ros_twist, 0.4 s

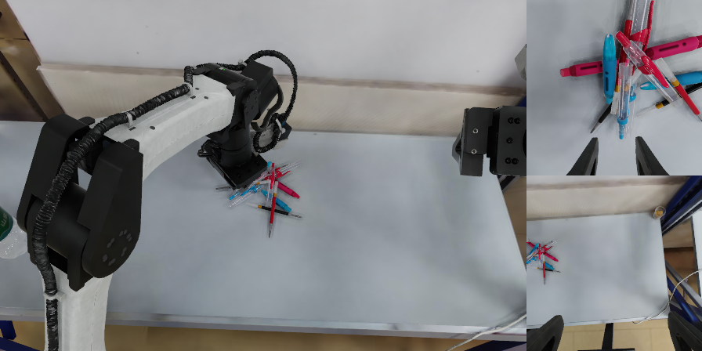R 274 -277 312, 50 0 -86, -2 -100 -1, 94. L 372 52 54, 5 0 -100, -73 -68 -3, 34. Camera -13 -21 692, 53 4 -85, 7 -100 0

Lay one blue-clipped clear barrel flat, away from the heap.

right_twist: {linear: {x: 0.000, y: 0.000, z: 0.000}, angular: {x: 0.00, y: 0.00, z: 0.00}}
right_gripper: {position: 0.094}
left_twist: {linear: {x: 0.003, y: 0.000, z: -0.011}, angular: {x: 0.00, y: 0.02, z: -0.01}}
left_gripper: {position: 0.033}
